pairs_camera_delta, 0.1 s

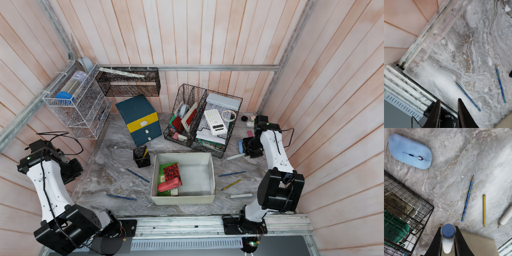R 282 133 837, -10 51 86, 23 85 -48, 16. L -512 212 710, -16 46 87, 76 -51 41, 22. Camera 886, 0 -63 -77

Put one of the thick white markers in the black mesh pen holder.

R: position x=-4 y=-17 z=-50 rotation rx=+10.3 ry=+13.9 rz=+5.0 grip=-16 | L: position x=+0 y=+0 z=+0
